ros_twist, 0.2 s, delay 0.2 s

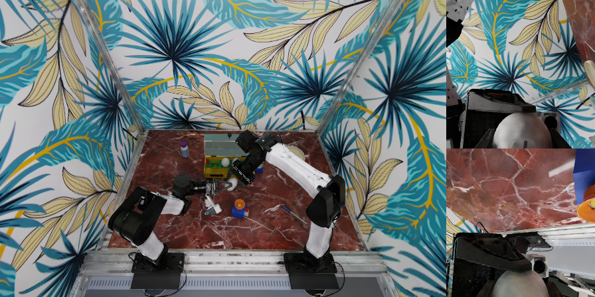R 249 15 209, -27 56 -78, -63 -72 -29, 44. L 246 22 207, 6 -99 8, 48 -4 -88, 44. Camera -106 55 889, 62 -1 -78, 0 -100 1

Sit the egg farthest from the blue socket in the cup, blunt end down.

right_twist: {linear: {x: 0.000, y: 0.000, z: 0.000}, angular: {x: 0.00, y: 0.00, z: 0.00}}
right_gripper: {position: 0.041}
left_twist: {linear: {x: 0.000, y: 0.000, z: 0.002}, angular: {x: 0.00, y: 0.00, z: 0.00}}
left_gripper: {position: 0.059}
